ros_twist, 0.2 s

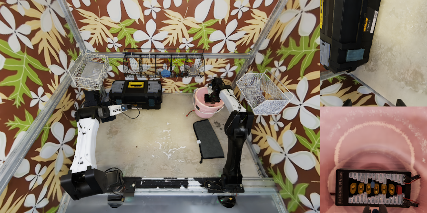R 540 -301 125, 39 0 -92, 1 -100 0, 6. L 337 334 277, 64 -12 -76, -76 -21 -61, 45. Camera -116 65 882, 63 0 -78, 0 -100 0

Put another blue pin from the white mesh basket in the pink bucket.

right_twist: {linear: {x: -0.005, y: 0.001, z: -0.059}, angular: {x: 0.00, y: 0.03, z: -0.03}}
right_gripper: {position: 0.000}
left_twist: {linear: {x: 0.000, y: 0.000, z: 0.000}, angular: {x: 0.00, y: 0.00, z: 0.00}}
left_gripper: {position: 0.045}
